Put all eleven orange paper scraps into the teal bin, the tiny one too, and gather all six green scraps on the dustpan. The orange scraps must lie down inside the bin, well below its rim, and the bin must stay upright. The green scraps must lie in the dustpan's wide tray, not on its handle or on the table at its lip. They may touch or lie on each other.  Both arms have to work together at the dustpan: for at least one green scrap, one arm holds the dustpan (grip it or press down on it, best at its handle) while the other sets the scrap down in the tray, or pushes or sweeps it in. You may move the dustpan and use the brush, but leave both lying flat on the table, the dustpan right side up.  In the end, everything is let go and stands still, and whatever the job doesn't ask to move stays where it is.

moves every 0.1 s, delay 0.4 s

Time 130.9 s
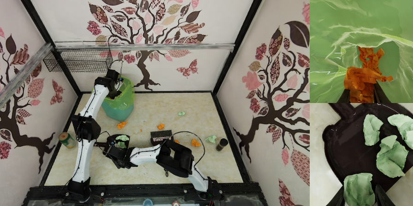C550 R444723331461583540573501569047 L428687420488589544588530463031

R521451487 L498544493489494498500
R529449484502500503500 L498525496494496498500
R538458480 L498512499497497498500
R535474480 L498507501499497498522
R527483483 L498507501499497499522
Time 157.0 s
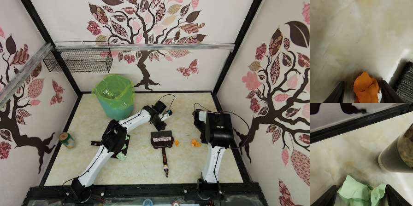C550 R594726359561576478466499406068 L510725386533592520551501414047

R499500501500500501460 L497500498499500501475
R499493501 L497492498
R499485500 L497485498
R499471500 L497471498
R499457501 L499457499
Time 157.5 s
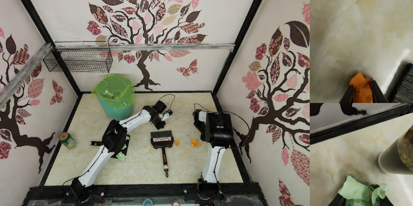C550 R594726358562576478467500406044 L510725387533592520551501414026

R499452503 L501454502
R499454502 L499461500
R499469498 L496478498
R498481497 L495492497
R499487498 L496498498
R499487500 L498498501
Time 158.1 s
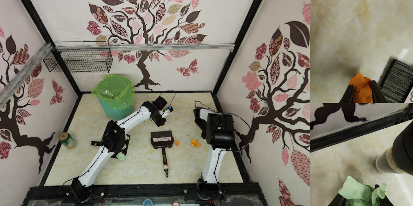C550 R594718359562576478467500406043 L511715387533592521551501414026

R499488501 L500497502
R499488502 L500497503
R499489503 L501497503
R499491503 L501497503
R499496501 L501498502
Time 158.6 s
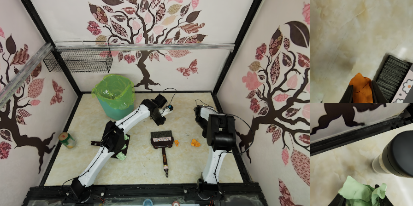C550 R594714358562575476467498406043 L509712385531593519551500414026

hold
R499502499
R499502500
R499502500
R499502500
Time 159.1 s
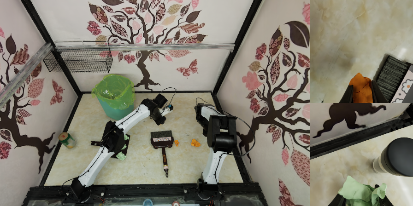C550 R594711359562576478467500406043 L510711386532593519551501414026

R499502500
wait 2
R493500502501497501504 L500501500500500500504
R486499504501494503500
R465497508502486507500 L496493502501499500500
R446494512502477510500 L493486505502498500500
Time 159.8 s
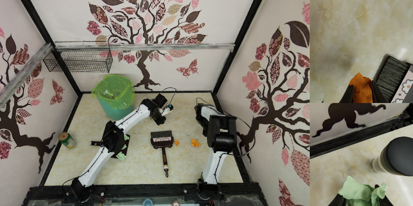C550 R594711359561576478466500406043 L510711386532593520551501414026

R426494510500467514500 L485470510505496500500
R417495507498461515500 L477454514508495499500
R414499499495456515500 L469437519510493498500
R413501495494453514500 L466423520513493497500
R414503491493451512500 L467416520515493495500
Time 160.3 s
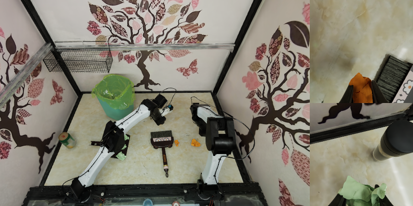C550 R583709361559580488481499402043 L509711386531593520551501414026

R413503490494450511500 L468418518515493496500
R413503489496449510500 L467423516515493496500
R413502488498448509500 L466428515514493497500
R412501487501449508500 L465428516515492496500
R411499487504449508500 L465424516516492496500
